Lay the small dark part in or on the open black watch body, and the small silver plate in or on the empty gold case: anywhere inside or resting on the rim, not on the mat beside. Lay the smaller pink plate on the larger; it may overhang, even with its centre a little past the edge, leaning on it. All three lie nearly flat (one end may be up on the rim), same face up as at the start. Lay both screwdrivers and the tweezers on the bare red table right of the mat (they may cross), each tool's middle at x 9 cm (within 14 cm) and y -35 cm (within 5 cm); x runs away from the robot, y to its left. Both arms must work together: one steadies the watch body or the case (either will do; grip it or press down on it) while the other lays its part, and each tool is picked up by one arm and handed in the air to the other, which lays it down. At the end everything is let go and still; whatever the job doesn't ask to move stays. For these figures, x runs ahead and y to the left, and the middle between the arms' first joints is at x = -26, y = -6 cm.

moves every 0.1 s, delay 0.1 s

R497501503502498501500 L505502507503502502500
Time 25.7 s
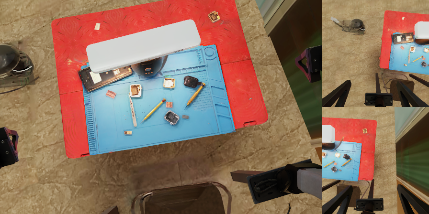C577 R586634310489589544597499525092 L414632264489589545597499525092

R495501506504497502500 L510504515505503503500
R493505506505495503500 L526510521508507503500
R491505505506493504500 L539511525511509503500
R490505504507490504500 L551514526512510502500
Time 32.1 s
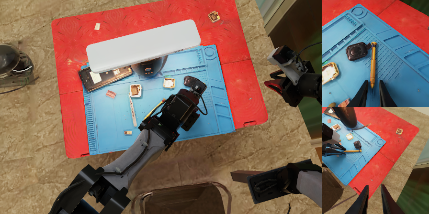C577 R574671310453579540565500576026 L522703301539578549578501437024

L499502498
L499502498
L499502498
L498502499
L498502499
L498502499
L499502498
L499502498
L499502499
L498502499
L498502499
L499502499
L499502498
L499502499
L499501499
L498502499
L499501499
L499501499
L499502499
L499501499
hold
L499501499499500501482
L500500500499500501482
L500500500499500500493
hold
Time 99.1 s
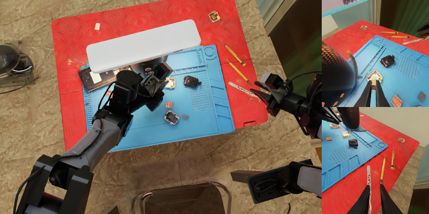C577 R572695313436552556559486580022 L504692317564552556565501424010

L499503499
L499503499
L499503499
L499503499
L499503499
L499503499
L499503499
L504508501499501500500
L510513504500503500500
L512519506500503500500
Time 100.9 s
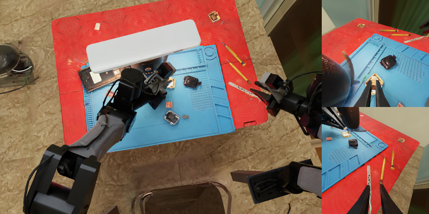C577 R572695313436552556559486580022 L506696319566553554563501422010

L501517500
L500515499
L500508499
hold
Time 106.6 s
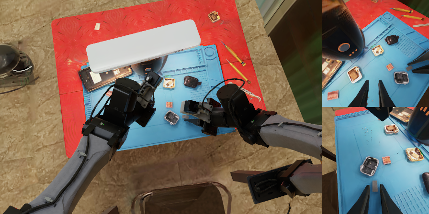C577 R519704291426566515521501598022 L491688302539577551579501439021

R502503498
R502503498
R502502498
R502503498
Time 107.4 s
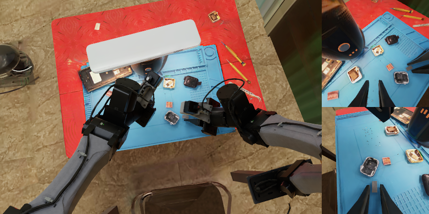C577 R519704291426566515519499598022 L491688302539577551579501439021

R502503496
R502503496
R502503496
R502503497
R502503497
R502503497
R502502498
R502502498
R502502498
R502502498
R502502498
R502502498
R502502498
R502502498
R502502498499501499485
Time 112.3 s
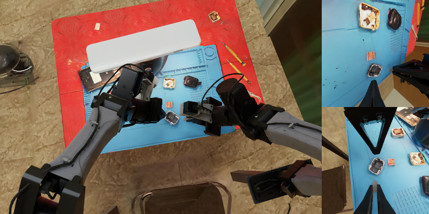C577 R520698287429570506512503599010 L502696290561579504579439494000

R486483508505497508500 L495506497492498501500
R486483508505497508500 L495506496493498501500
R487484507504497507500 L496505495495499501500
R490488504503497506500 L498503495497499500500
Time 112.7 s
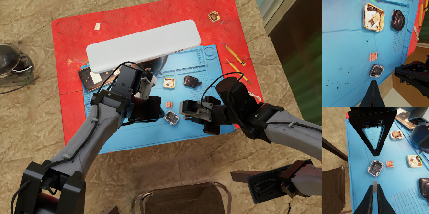C577 R518696289427568507512502599010 L501697290560580501580440497000

R494493501502498504500 L500501498
R497498499
R500500499
R501502498
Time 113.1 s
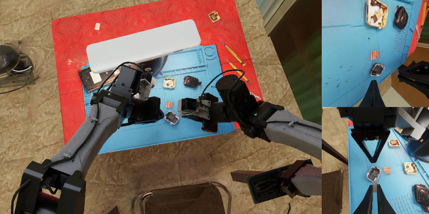C577 R516693290424564508510500600010 L501698289560580500580440499000

R502503498
R502503498
R502503498
R502503498
R502503498
R502503498
R502503499
R502503499
R501502499
R501502499
hold
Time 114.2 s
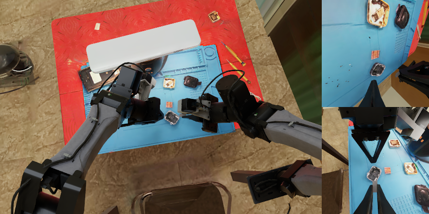C577 R516694290424565507509500600010 L501698289560580500580440499000

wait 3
L508500504502501501500
L517501507504501501500
L521503506503501501500
L523506506
L516507507502500501500
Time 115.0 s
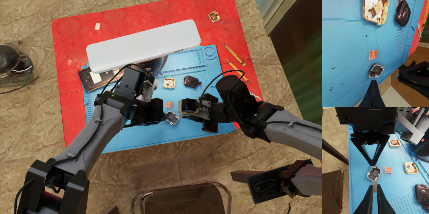C577 R516694290424565507509500600010 L504700287560580498580440500000

L509507509503499501500
L504506510503498501500
L503507510504499501500
L503509508503499501500
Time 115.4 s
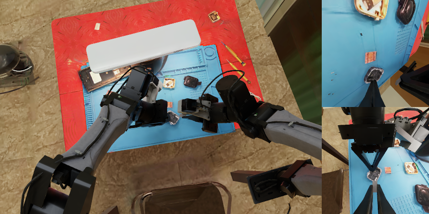C577 R516694290424565507509500600010 L506701288561579498580439501000

L502512507503500502500
L501511504
L500509502501500502500
L500507502
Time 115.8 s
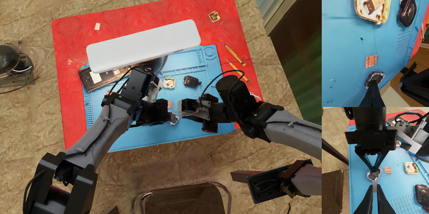C577 R516694289424565507509500600010 L506703288561579499579439500000

L500506502
L500506502
L500506502
L500506502
L500504501
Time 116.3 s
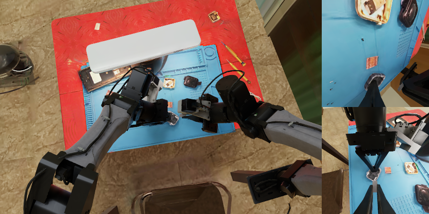C577 R516694290424565507509500600010 L506703289561579499579439500000

L500504501
L499503500
L499503500
L498502500
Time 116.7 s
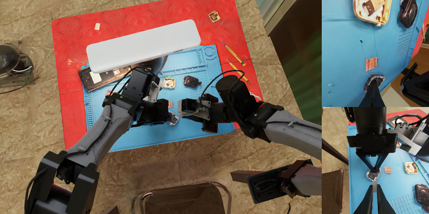C577 R516694290424565507509500600010 L507704289561579499579439499000

L498502500
L499502500
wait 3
R495507497
R490513494499500499500
R487517495
R486515500
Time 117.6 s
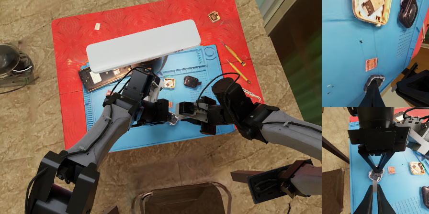C577 R515697287426567505507501600010 L507704289561579499579439499000

R489507509502504503500
R491501514503505505500
R494497513503504504500
R496497509502504504500
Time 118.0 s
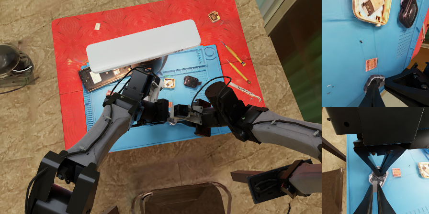C577 R512702287426567505508501600010 L507704289561579499579439499000

R498497507502503503500
R498497506501503502500
R498497506501502502500
R498497506501502502500
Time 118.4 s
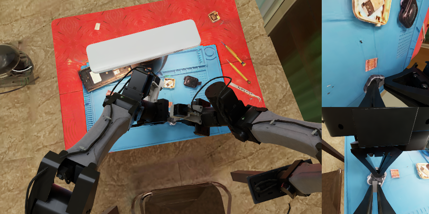C577 R512702288425566506509501600010 L507704289561579499579439499000

R498497505
R499497504
R499498502
hold
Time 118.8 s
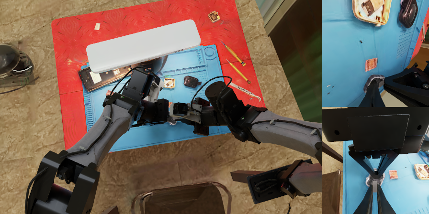C577 R512701289425565508510500599010 L507704289561579499579439499000

hold
hold
hold
R501500499500500500506
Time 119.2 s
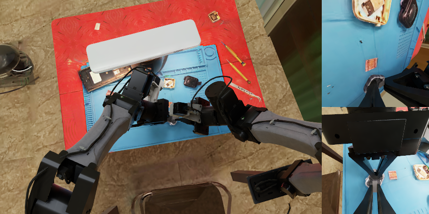C577 R511701289424565508510500599010 L507704289561579499579439499000

R501500500500500500506
R501500500500500500505
hold
hold
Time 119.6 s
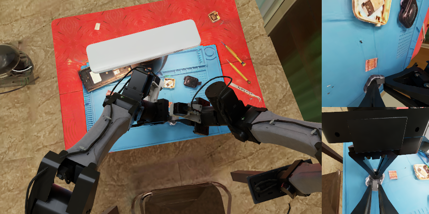C577 R511701289424565508510500599015 L507704289561579499579439499000

hold
R500498499
R499497499
R503491498499499501500
R506486497
R512479498
R516473498500499500500
R522474496499502498500 L506478505505501496500
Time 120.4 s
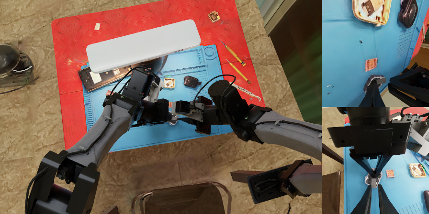C577 R513698290424564510512499599015 L507704289561579499579439499000

R524478493498504497500 L513455510510502491500
R536482491496510495500 L512451511511502491500
R548487491495516492500 L510448510512501491500
R563488492493523489500 L509448508512501491500
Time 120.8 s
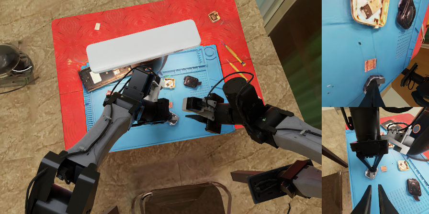C577 R520689290425564516519498598015 L507703290561580500580440499000

R570488493492528488500 L509450507511501491500
R568491493491527487500 L508460505509501493500
R563496490489525487500 L506468503507501494500
R549503487489519489509 L508466508514499499500
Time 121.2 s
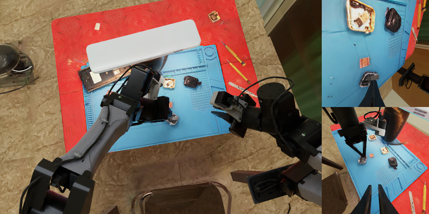C577 R539680291435567534544496590015 L507699291561579504579439496000

R537501488490514491509 L510462513521497504500
R522498491494508494500 L507464518529494513500
R512497495496505496500 L502468524534490518500
R506493498498503498500 L494473527537487523514
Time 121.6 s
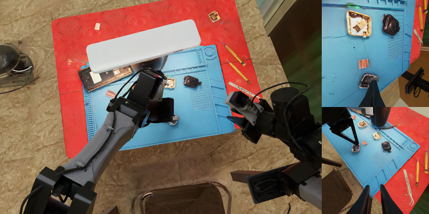C577 R549683288445575536555500583023 L508698292550585516587451490000

R504491500 L488476530538484525508
R502490501 L490474527536484523511
R502489501 L494470525535486520500
R502491501 L501473517528491513525
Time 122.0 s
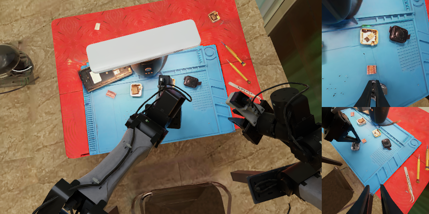C577 R550683288447577536556501583023 L506700295520588543598484488012

R502494500 L506480508521495509521
R501499500 L504484506514496503510
R501500500 L502486507509497500500
L500488508507497497500
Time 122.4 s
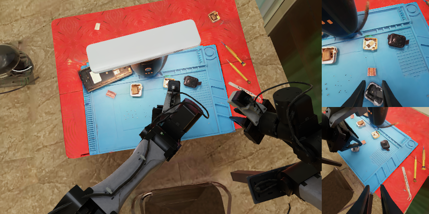C577 R551681288447576537557500582023 L507698296506582557599501489034

L500490507505498497500
L500492506504498496500
L500494505504498497500
L500495504503498497500
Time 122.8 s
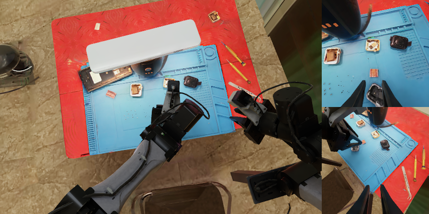C577 R551681288447576537557500582023 L506698297503581559600503491034

L500495504503499497500
L501494504503499496500
L502492504503499495500
L502492503503499495500
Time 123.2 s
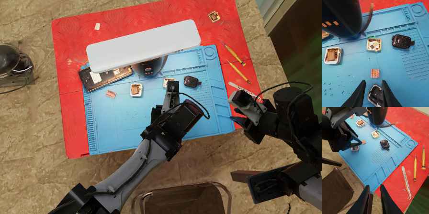C577 R551681288447576537557500582023 L505699297501581559600504492034

L502492503503499495500
L503492503503499495500
L504491504504500495500
L505489504504500496500
L504490503503500496500
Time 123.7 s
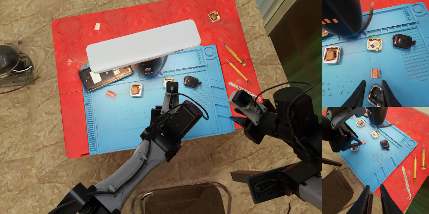C577 R551681288447576537557500582023 L505700297502580560600503492034

L503490502502500497500
L502490502
L501491501
L501493500
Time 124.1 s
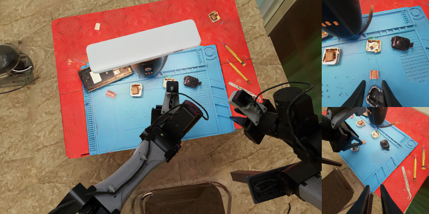C577 R551681288447576537557500582023 L506699298503579561600502493034

L501495500
hold
hold
hold
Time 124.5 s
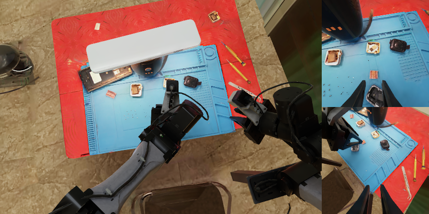C577 R551681288447576537557500582023 L506697298504579562600501493034

L497510504499500501500
L493520509498499501500
L493524510
L495530508497500502500
L502530502497502503500
L506527498497504503500
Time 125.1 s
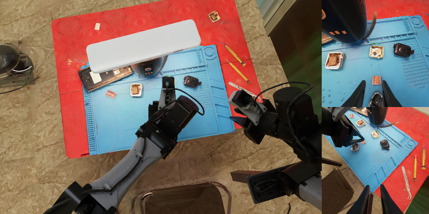C577 R551681288447577537557500582023 L504698301504578562600499495034

L506522498497503503500
L504519498498503503500
L502520497497503503500
L502519497497503503500
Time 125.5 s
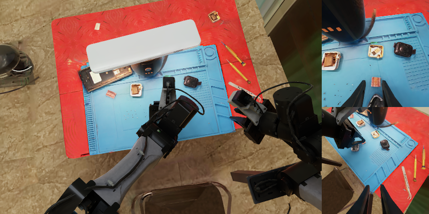C577 R551681288447577537557500582023 L505700301505578562600498495034

L502520497497503503500
L501520497497502504500
L501518497497502504500
L501511497498502503500
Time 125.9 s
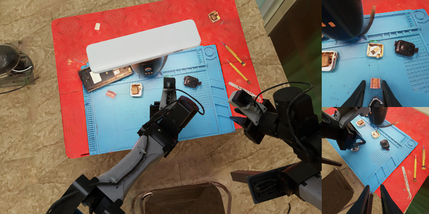C577 R551681288447576537557500582023 L505703301504579561600499494034

L501505498
L501505498
L500504498
L500504498
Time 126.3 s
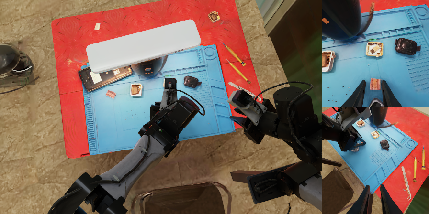C577 R551681288447576537557500582023 L505703301504579561600501493034

L500504498
L500504498499500500481
L500504498499500500481
L500504498499500500491
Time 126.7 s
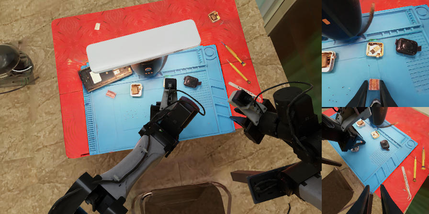C577 R551681288447576537557500582023 L505703301503579562600501493023

L500503497498500500495
L500503497498500500495
L500504497498500500495
L500504497498500500505
L500503497
L500504497
L500504497
L500504497
L500503497
L500504497
L500503497
L505475508506499495500
L510447518514498491500
L510437517514498490500
L509429516514498489500
L508423516514498489500
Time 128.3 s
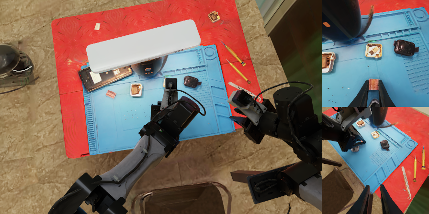C577 R551681288447576537557500582023 L506701302505577563600500493021

L506425514513498490500
L486434513515496492500
L467441513517494494500
L443450513520492496500
